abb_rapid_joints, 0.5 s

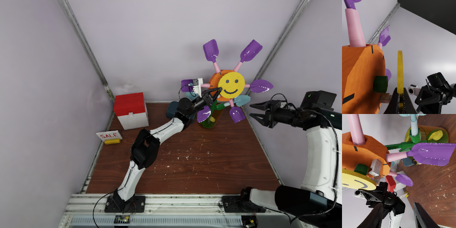R joints -27 79 98 -69 -52 50, 326 -314 374, 69 54 -48, -42 -24 -87, 42. L joints -42 130 111 54 24 -52, 424 -168 417, 29 -81 52, -86 3 52, 7. Camera -49 63 800, 64 1 -77, 0 -100 -1
T_ROB_R: MoveAbsJ [-26.7,78.7,97.7,-69.2,-52.2,49.5], vmax, fine, tool0;
T_ROB_R: g_MoveTo 41.7;
T_ROB_L: MoveAbsJ [-41.8,130.4,110.6,54.3,24.3,-51.7], vmax, fine, tool0;
T_ROB_L: g_MoveTo 7.4;

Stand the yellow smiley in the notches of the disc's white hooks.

T_ROB_R: g_MoveTo 41.0;
T_ROB_L: MoveAbsJ [-40.4,134.2,115.6,55.6,24.7,-53.0], vmax, fine, tool0;
T_ROB_L: g_MoveTo 0.0;
